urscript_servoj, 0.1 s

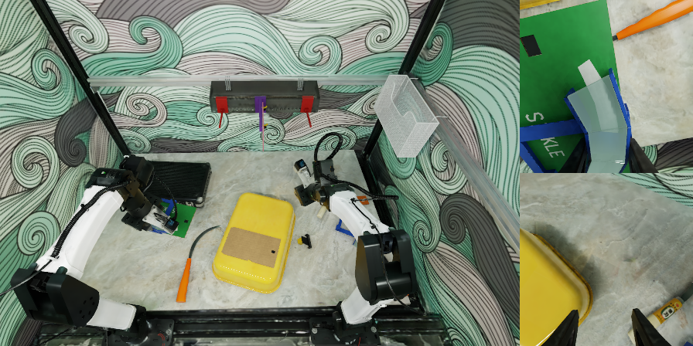R joints 8 93 66 -24 -10 -18, 425 -215 147, 60 25 -76, 47 -88 7, 47. L joints -8 83 85 -84 0 107, 265 272 209, 12 -2 -99, -89 43 -12, 35. Camera -126 -55 908, 64 0 -77, -1 -100 0
servoj([0.1406, 1.6199, 1.1567, -0.4188, -0.1678, -0.3192]) # right
rq_move(124) # right
servoj([-0.1347, 1.4569, 1.4913, -1.4676, 0.0009, 1.8726]) # left
rq_move(157) # left

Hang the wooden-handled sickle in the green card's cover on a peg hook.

servoj([0.0810, 1.6209, 1.2040, -0.6325, -0.0293, -0.0503]) # right
rq_move(121) # right
rq_move(255) # left
